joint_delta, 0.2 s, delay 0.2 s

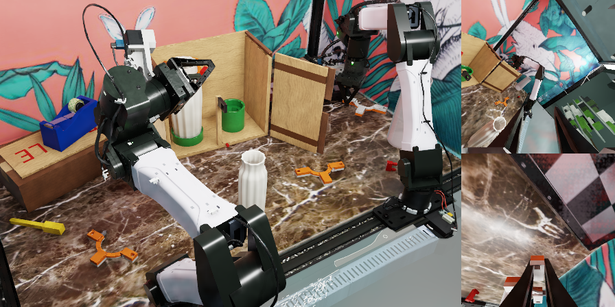R joints -18 123 100 -67 1 -48, 389 -439 50, 0 -1 -100, 49 -87 0, 18. L joints 7 43 42 34 82 -81, 176 152 399, 23 -97 7, -65 -10 75, 49. Camera -474 480 797, 67 -40 -62, -51 -86 0

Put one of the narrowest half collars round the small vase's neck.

R499487507479499500487 L500500500499500500499
